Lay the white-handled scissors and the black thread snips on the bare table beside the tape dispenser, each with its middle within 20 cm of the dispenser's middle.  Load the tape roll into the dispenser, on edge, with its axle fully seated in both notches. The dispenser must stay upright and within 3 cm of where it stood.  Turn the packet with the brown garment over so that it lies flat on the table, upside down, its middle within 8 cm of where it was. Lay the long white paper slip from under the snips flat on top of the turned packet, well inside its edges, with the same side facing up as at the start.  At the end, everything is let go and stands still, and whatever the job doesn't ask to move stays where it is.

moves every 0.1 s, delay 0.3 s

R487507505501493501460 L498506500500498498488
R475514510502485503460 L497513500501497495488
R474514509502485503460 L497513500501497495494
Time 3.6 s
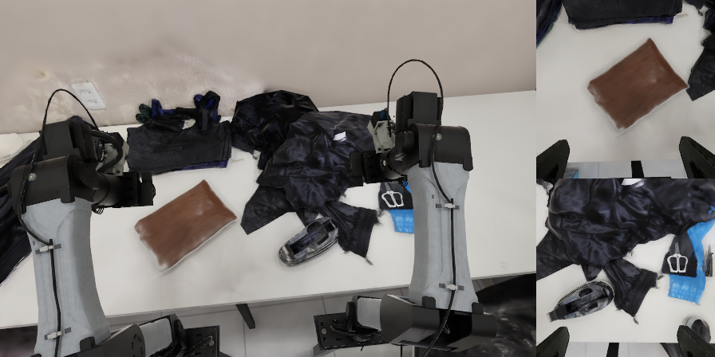C555 R558636350495589545599500510093 L423635336496588547600499509092

R468513509502482505460 L498512498502496493500
R463513511504479506460 L500510498504496492500
R466511509503481505479 L501508498504496492500
R464513508502480506500 L501509498504496491500
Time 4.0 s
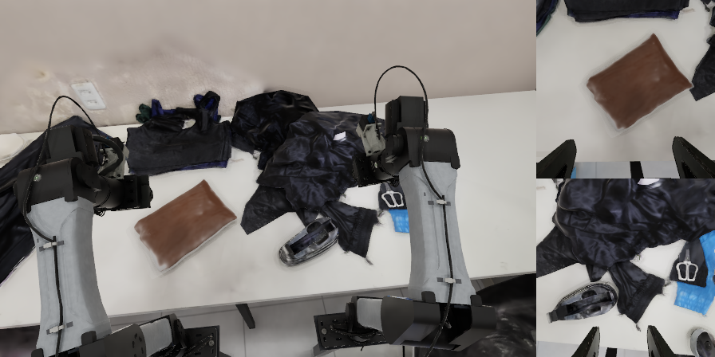C555 R553642353489589545598501522022 L421640337497589545599497511081

R461515512503478506500 L501510499504496491500
R466515510502481506500 L502508499503497492500
R465517509501479506500 L502509499503497491500
R462516510502477506500 L501511500504496491500
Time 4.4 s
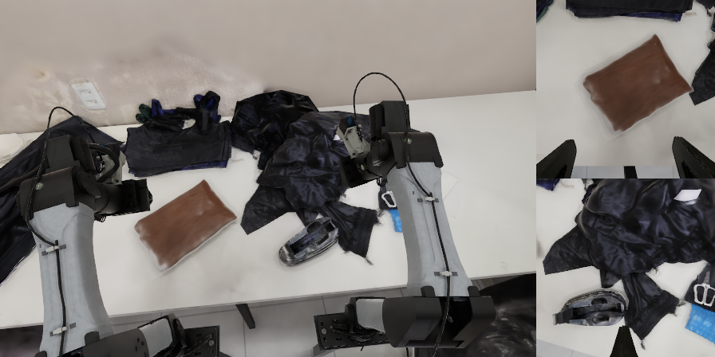C555 R543646357477586545592503540000 L420645336500588547598492517081

R465513508502480506500 L501509499504496491500
R463516508501479506500 L502509499504496491500
R461516510502478507500 L501510500505496491500
R466514508502480506500 L502508500504497492500
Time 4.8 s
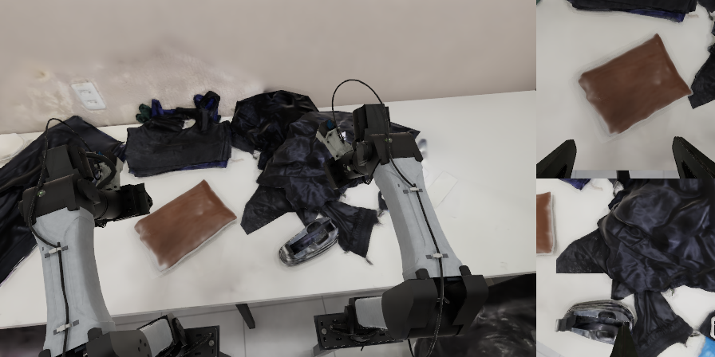C555 R534651360467585542584506554000 L419649336503588547597486520081

R465517506501479506500 L502509499504497491500
R461516508502477507500 L501510500504496491500
R465513506502480507500 L502508500504497491500
R464515506501479507500 L502508500504497491500
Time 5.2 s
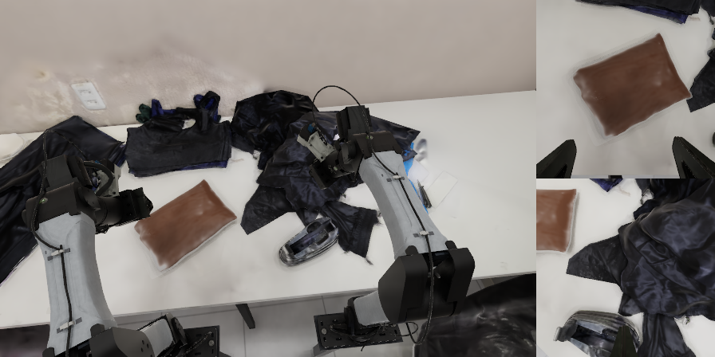C555 R525656364457583536572508569000 L417654336506587549595480524081

R461513508503477507500 L501510501505496491500
R465510508503480507500 L502508500504496492500
R463508510504479507500 L502509500504496491500
R460503514506477509500 L501509501505496491500
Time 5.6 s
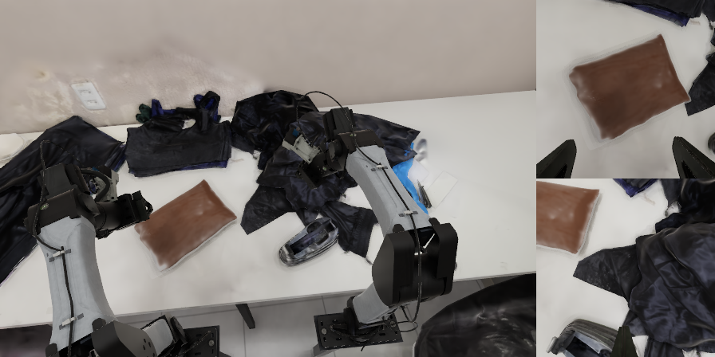C555 R516663367448581527558510581000 L416658335509586550593474528081

R464499513507480508500 L502508500504497492500
R463503512506479509500 L502508500504497491500
R460504513506477509500 L501509501504496491500
R464501513506480509500 L501508500504496491500
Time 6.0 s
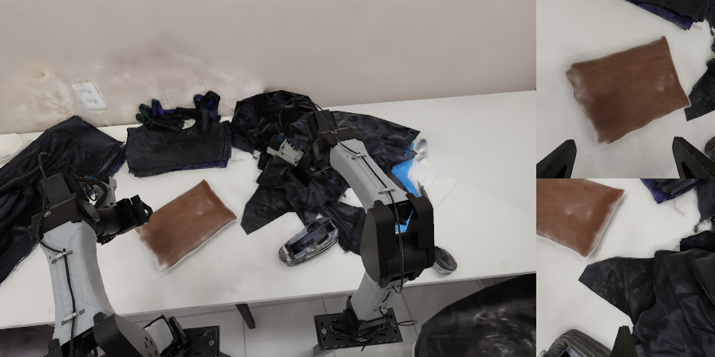C555 R505671370440579514538513592000 L415664335512585551589468532081

R463505510505479509500 L502510500504496491500
R461505511505477509500 L500512501504496490500
R465501510505480509500 L501510501503497491500
R463506509505479509500 L501510501503497491500
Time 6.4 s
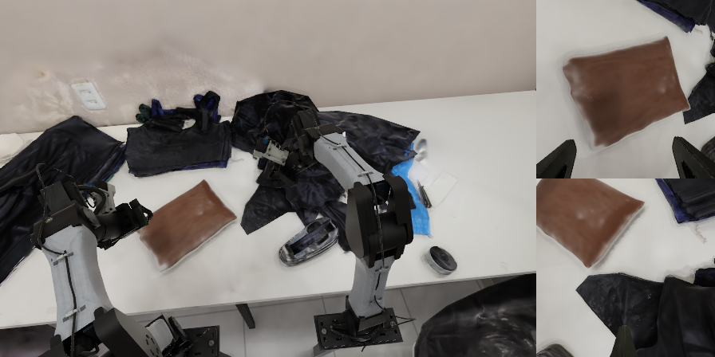C555 R497675373436576506523512597000 L414667335514583553586463535081

R461506510505478510500 L501513502504496490500
R465503511506481509500 L501512501503496491500
R463507509505479510500 L501513501502496490500
R461507510505477510500 L500514502503496489500
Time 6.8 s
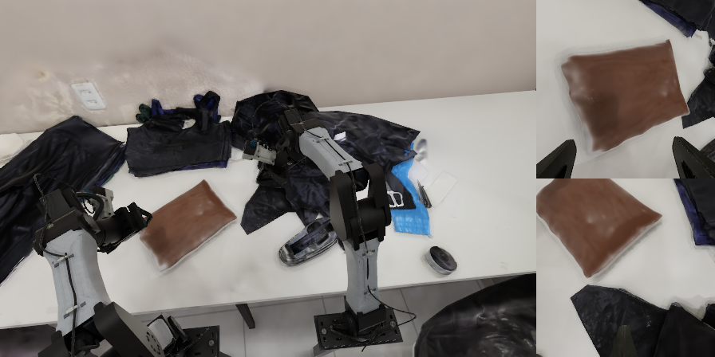C555 R487680377432573493501511599000 L412671335516581556582457538081

R465505511506480510500 L501512501503497490500
R465513508507481511500 L502513500502497490500
R465516507507481512500 L501512502503497490500
R467514506507483512500 L500511502503496491500
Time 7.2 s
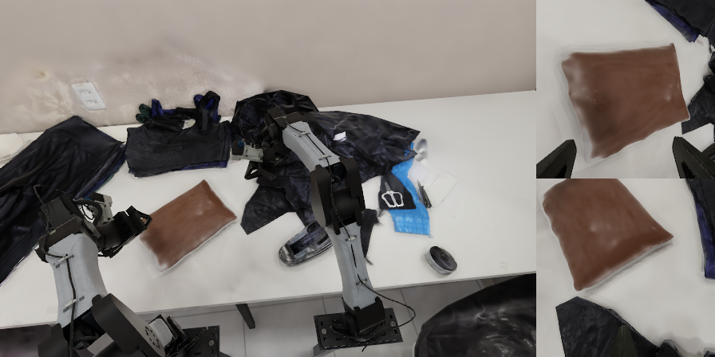C555 R478684380432571482483509598000 L411676335518580558578452541081

R471524501505487510500 L501513501503496490500
R475528496502490507500 L501513501503496490500
R479524495501493506500 L501512501503496490500
R482524495500495505500 L502511500503497490500
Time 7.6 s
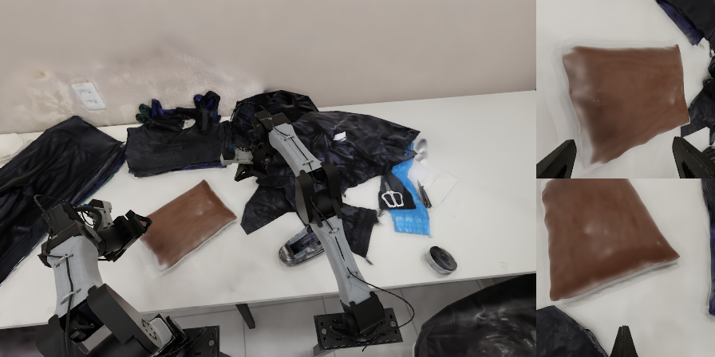C555 R469693382432568473465503594000 L410681335521578559572447544081

R486522494499497504500 L501509501503497491500
R489523491496498503500 L502508501503497491500
R491523490495498502500 L502507501503498492500
R491518491495498502500 L503505501503498493500
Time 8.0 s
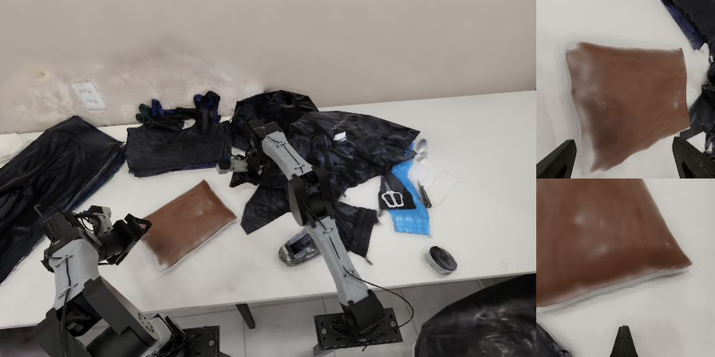C555 R465700382432568472461499592000 L409685335522576561568443546081

R492517492496499503500 L502505501503498493500
R493516493496499503500 L502505501503498493500
R494514492495499502500 L502506501503498493500
R493509494496499503500 L502506501503498493500
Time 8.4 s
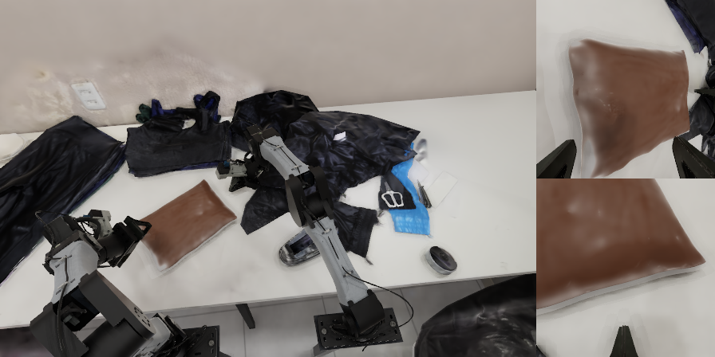C555 R464706381432568471460499592000 L408687335524575562564440548081

R493512494497499503500 L502506500503498493500
R493512494497499503500 L502505500503498493500
R494510492496499503500 L503503501503499494500
R495508492496499502500 L503500501503499495500
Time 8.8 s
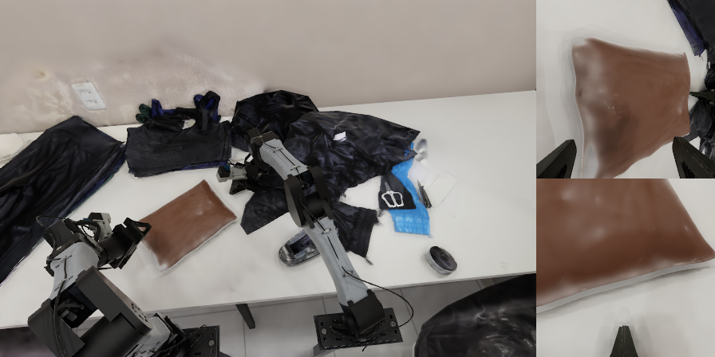C555 R464708381432568471460500592000 L408690335525574563561438548081

R495508492496499501500 L503499501502500496500
R496508493496499501500 L503499501502500496500
R496508493496499501500 L503499501502500496500
R496508493496499501500 L503499501502500497500
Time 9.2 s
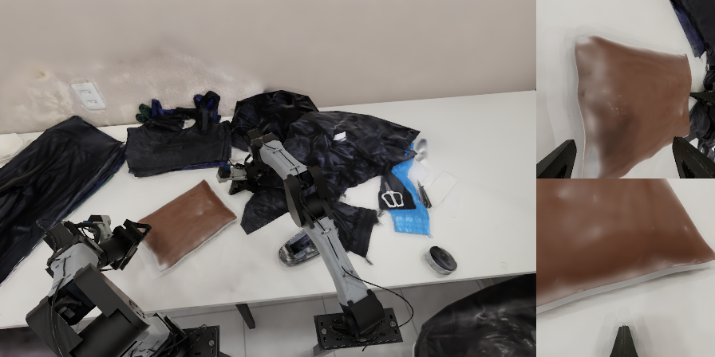C555 R463709381431566470460499592000 L408691335526573564559436549081

R495508494497499501500 L502499500
R496508495
R498508495
R499507496
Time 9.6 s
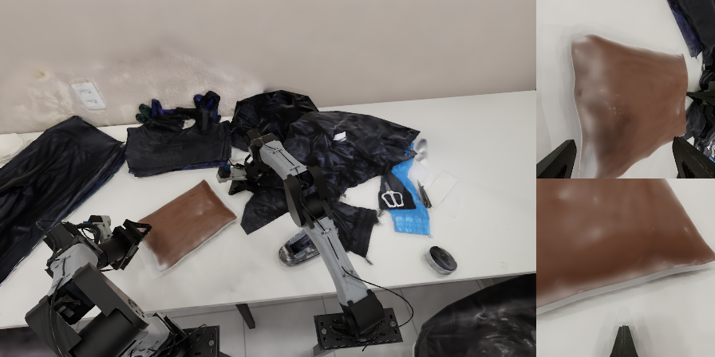C555 R463709381431565470460500592000 L408691335527571565558434548081

R500507497
R501507498
R502507499
R502507499
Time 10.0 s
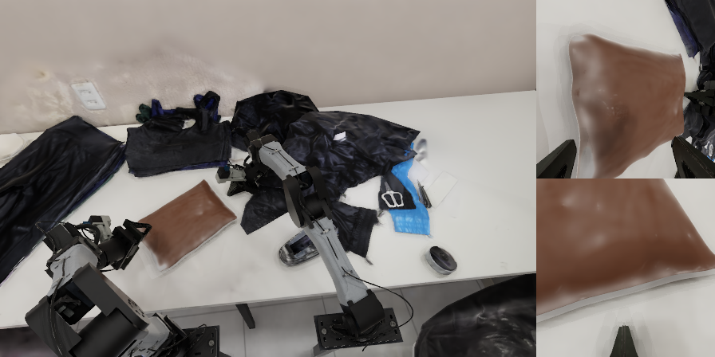C555 R462709380430564468459500591000 L408690335528570565557433548081

R502507499
R502507499
R502507499
R502507499
R502507499
R503507499
R501505500 L502512502
R500502500 L504523503
R500502501 L507532503
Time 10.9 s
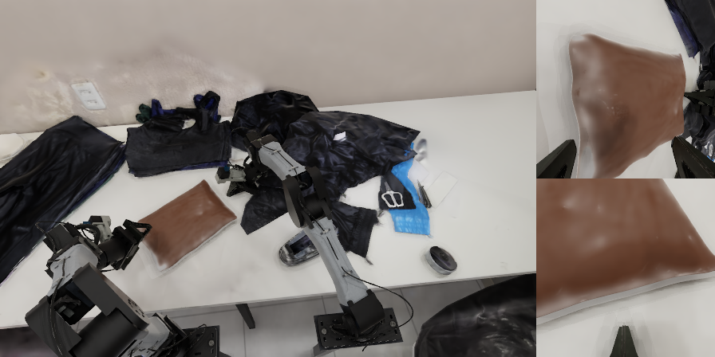C555 R462709379429563468459500591000 L408690335528570565557433548081

R499502501 L510534502498500498500
R499502501 L515525507
R499502501 L520517511497500498500
R500502501 L515508509
